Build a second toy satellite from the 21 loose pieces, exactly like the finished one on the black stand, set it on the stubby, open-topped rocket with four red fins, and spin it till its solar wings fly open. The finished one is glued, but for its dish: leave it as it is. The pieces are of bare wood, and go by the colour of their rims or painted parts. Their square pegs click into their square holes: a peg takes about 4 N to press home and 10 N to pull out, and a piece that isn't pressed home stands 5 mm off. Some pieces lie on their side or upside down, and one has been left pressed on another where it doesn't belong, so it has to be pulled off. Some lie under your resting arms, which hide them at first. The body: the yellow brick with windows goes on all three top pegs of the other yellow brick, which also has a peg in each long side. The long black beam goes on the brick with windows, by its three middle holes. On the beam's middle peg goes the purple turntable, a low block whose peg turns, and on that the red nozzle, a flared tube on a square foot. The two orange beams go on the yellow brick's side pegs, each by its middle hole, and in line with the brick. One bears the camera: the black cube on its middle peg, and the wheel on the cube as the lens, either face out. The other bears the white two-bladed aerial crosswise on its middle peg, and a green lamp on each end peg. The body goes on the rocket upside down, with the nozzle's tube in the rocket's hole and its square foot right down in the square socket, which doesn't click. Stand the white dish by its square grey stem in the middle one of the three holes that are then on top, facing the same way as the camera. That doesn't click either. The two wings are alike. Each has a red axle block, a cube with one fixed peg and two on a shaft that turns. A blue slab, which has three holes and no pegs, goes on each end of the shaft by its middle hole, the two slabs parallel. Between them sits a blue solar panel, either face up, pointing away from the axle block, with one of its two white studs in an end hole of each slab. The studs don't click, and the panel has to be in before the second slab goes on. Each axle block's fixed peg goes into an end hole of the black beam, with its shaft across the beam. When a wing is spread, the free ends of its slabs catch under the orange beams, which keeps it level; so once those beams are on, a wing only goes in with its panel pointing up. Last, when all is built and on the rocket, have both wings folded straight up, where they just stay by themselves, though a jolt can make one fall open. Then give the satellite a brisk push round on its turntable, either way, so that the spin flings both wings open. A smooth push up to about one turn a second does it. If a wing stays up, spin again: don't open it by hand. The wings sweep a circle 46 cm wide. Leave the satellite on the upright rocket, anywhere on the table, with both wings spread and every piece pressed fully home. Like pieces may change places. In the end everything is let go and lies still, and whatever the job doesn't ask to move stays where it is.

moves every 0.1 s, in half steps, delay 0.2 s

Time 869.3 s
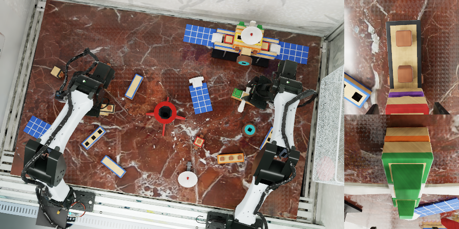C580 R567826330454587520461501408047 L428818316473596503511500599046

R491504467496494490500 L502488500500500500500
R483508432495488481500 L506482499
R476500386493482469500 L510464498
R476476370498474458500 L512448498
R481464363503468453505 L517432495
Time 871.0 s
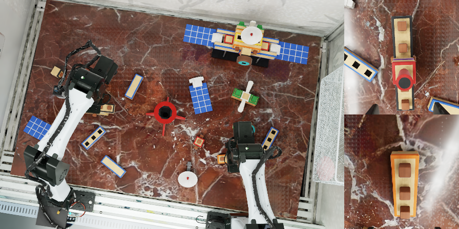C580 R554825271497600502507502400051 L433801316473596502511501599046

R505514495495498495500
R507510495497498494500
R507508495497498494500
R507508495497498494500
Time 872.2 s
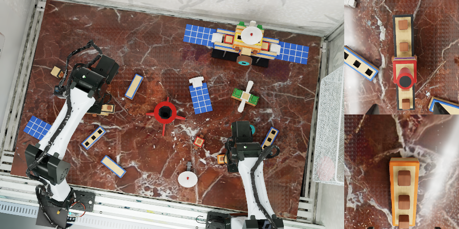C580 R554827271500600500508500400051 L433800316473596502511501599046

R500510500
R500522500
R500534502
R499540504
R499540508
R500538510
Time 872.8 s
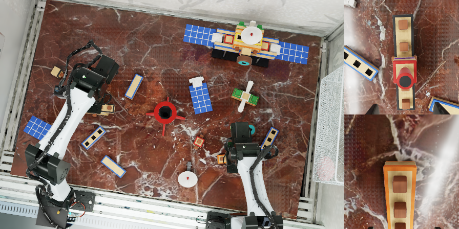C580 R554832270500600498508498400051 L433800316473596502511501599046

R498534512
R498532514506502501500
R500524514
R500520512
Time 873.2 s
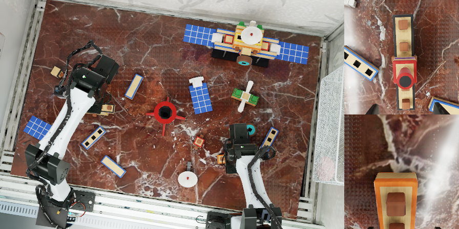C580 R554838270500600498508498400051 L433800316473596502511501599046

R500510510
R499504508
R499500506
R501500504
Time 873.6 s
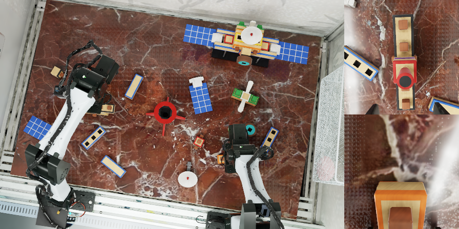C580 R554841271500600499508499400051 L433800316473596502511501599046

hold
hold
hold
R500500500500500500489
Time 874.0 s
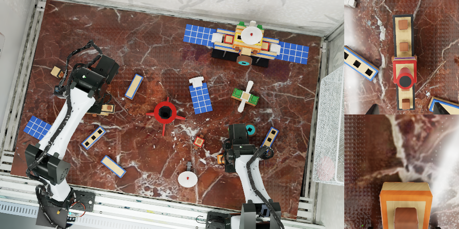C580 R554841272500600500508500400051 L433800316473596502511501599046

R500500500500500500489
R500500500500500500494
hold
hold
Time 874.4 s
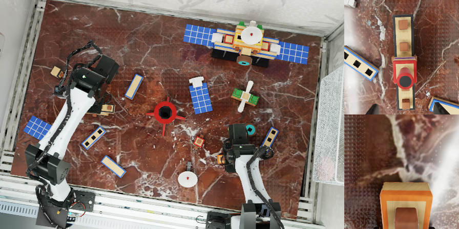C580 R554841272500600500508500400041 L433800316473596502511501599046

hold
R500500500500500500460
R500500500500500500460
R500500500500500500470
R500500500500500500470
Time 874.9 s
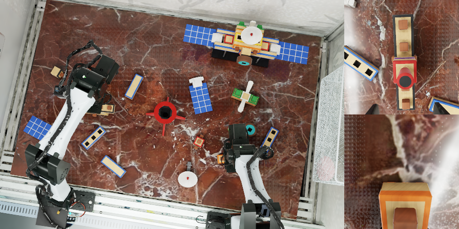C580 R554841271500600500508500400030 L433800316473596502511501599046

R500500500500500500470
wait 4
R499470504502498500490 L468504513503502493500
R497440509506494501490 L437506526506502487500
R483420509506480501490 L399506538513502482500
R467408511508466501490 L376494552523504476500
R442432503500442500490 L394484549527510480500
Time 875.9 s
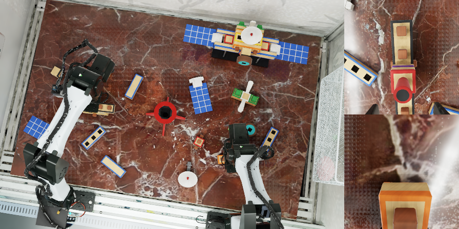C580 R554837272500600501510501400030 L425804318476597500509502600046

R426456493491424497490 L420482547528516484500
R416468493491412497490 L463486534521516489500
R413472497493408497490 L491488522515514492500
R409472500496404501490 L502486512511510494500
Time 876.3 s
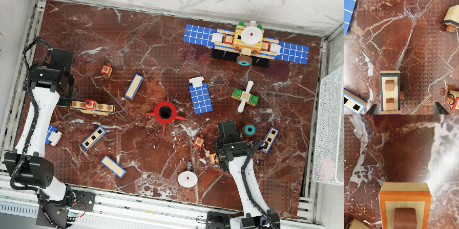C580 R543829274500600502542502409030 L408804324484598509509492599046

R403472503498402502490 L501486504510506496500
R399476503498402502490 L498486500508504497500
R396480506498402502490 L498484500508502499500
R394484506498402502490 L498482500508502499500
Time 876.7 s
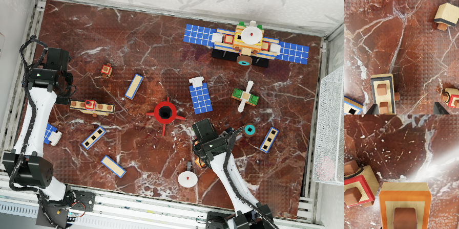C580 R527826274500600501580500440030 L409805325486598511512490599046

R394486506498400502490 L498488500
R389486505499400504490 L498496500
R387488505499400504490
R382490506499400504490 L500504500
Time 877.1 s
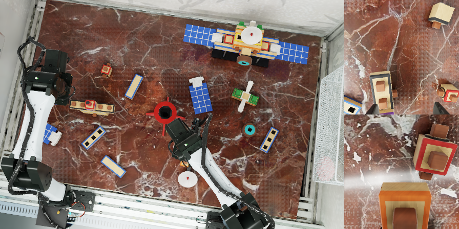C580 R510825275500600500599500485030 L409802325487598516514486598046

R380494507498398502490 L498504500
R377502505500398502490 L498504500
R379508505500400502490 L500504500
R391514503498408500490
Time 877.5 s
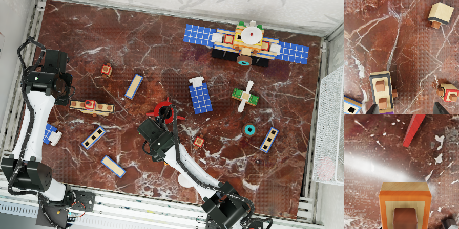C580 R490826277500600501594500534030 L409802325487598516514486598046

R400518505498414500490
R428522503498434500490
R451524499500452500490
R477524497498470500490
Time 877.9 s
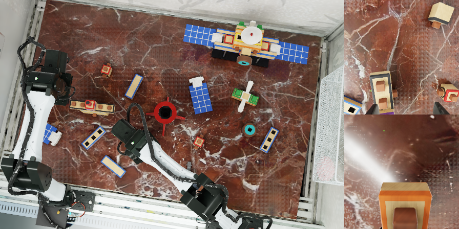C580 R473831278500600501572500570030 L409802325487598515514486598046

R484522502500482502490
R486520504501490504490
R486520504501494504490
R490516502
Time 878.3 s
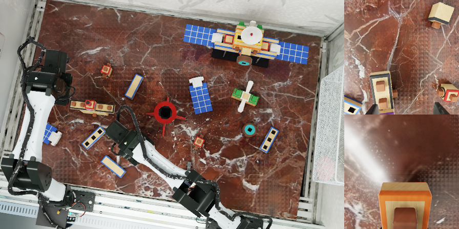C580 R472835278501600499564500577030 L409802325487598515514486598046

R492514499
R494508499
R494506499
R494506499
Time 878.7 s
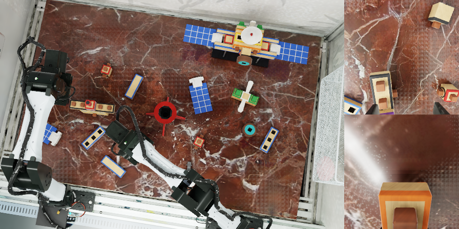C580 R472836278501600500563500577030 L409802325487598515514486598046

R494504499
R496504499
R495502497
R496500499
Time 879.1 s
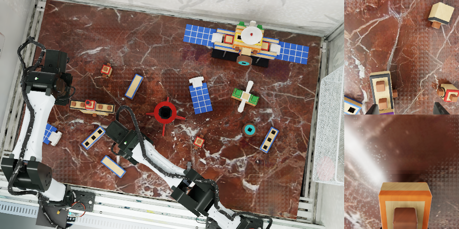C580 R471837278501600499563500578031 L409802325487598515514487598046

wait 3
R498506498
R498514498
R498520498
R500526498
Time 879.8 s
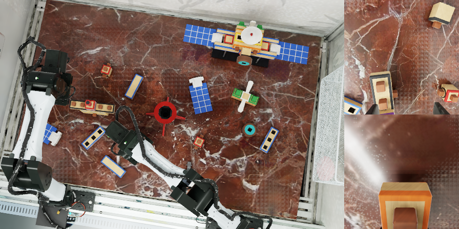C580 R471837278500600500562500578031 L409802325487598515514487598046

R502522498
R500516498
R500508500
R500504500
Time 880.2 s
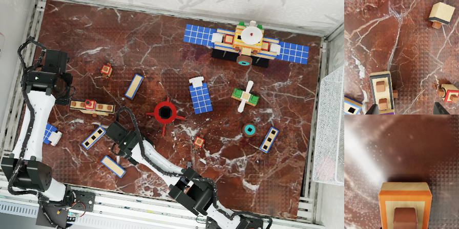C580 R471841278501600500562500579031 L409802325487598515514487598046

R502504498
R502504498
R502504498
hold
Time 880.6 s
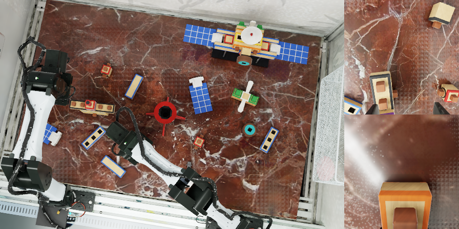C580 R471841278500600500562500579031 L409802325487598515514487598046

hold
R502502498500500498518
R502502500500500498518
R502500500500500498516
hold
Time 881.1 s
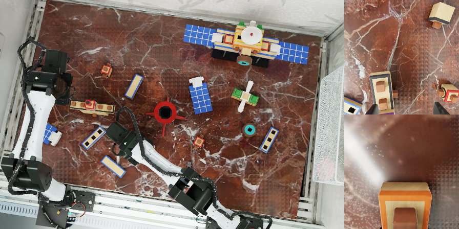C580 R471841278500600499562500579047 L409802325487598515514487598046

hold
hold
R498482502 L500506516499502504500
R499466504 L503512532495502509500
R499446504 L501514557498504512500
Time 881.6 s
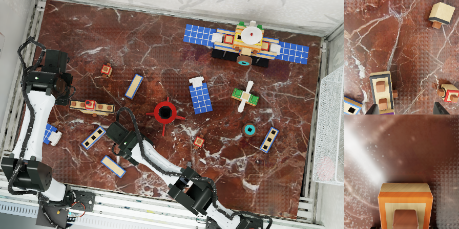C580 R471842278501600499562500579047 L409803326487598515514487598046

R501432504502502502500 L501506569502504514500
R505428503 L501498571504504516500
R507426503 L501496573504504516500
R505436503 L497504571505506521500
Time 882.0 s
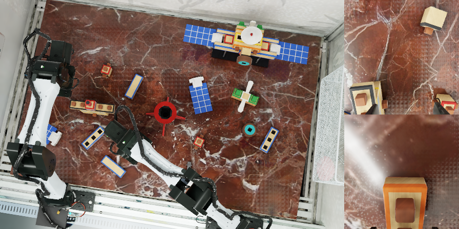C580 R470837278501600499562500579047 L409807336482597513515489598046

R505448503 L492514568504508528500
R506458501 L486530555502510540500
R505462503503500506500 L482538551503512548500
R501462506505500507500 L477542550505514556500
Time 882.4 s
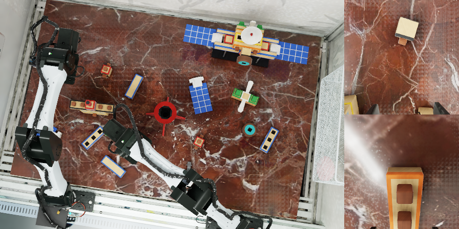C580 R471833278502600498562500579047 L409811347472595515517490598046

R499462506505500507500 L472540555510514561500
R499466504505500505500 L468542558510512563506
R500476502 L466544558510512565506
R500490502 L470540551512510565505
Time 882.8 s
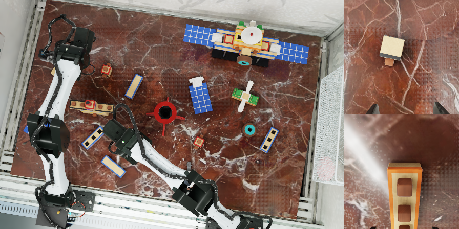C580 R471830278500600499562500579047 L406821353449584518525495597049

L471534545512510563500
L475512520513508555500
R499502504 L478494503515508546500
L490488475514508536500
